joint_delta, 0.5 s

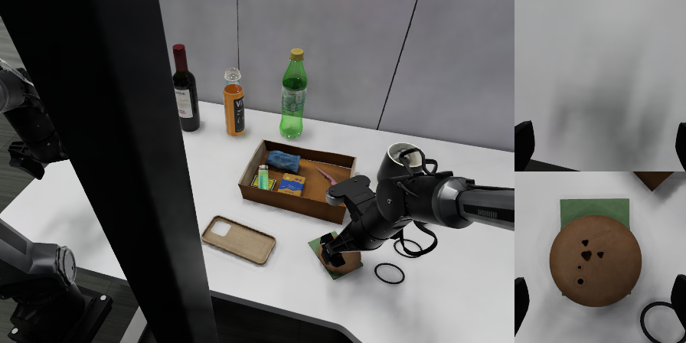R joints 33 88 -39 3 29 -13, 243 -143 74, 24 21 -95, 66 -75 0, 98. L joints 28 74 -44 -2 53 17, 211 422 131, 15 8 -99, 23 -97 -4, 99. Camera -183 -91 653, 68 20 -70, 29 -96 0

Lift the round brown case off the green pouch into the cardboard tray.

R510538511505447503501 L500500500500500500501
